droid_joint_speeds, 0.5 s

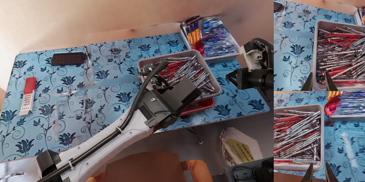R joints 7 68 60 -39 -3 7, 333 -349 217, 67 14 -73, 6 -99 -13, 19. L joints -65 134 136 -62 -42 -62, 331 -50 206, 77 -6 -64, 7 -98 17, 20. Camera 44 63 709, 51 -10 -86, -19 -98 0

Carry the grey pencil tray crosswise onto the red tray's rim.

done
